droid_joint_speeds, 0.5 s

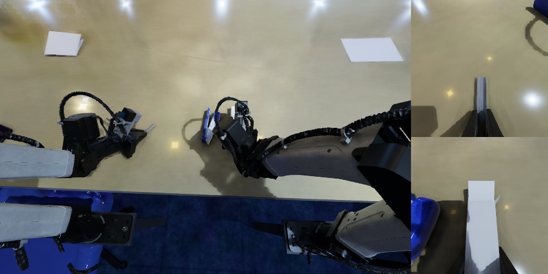R joints 50 105 40 12 35 37, 315 -87 16, 75 0 -66, 1 -100 1, 31. L joints 2 90 13 30 30 27, 290 234 13, 62 -49 -62, -62 -79 0, 10. Camera 38 -5 556, 41 4 -91, 4 -100 -2

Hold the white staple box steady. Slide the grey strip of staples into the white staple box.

[-0.34, -0.46, -0.08, -0.04, -0.63, -0.62, 0.74, -0.06, -0.43, 0.45, -1.07, 0.16, -0.25, 0.96]
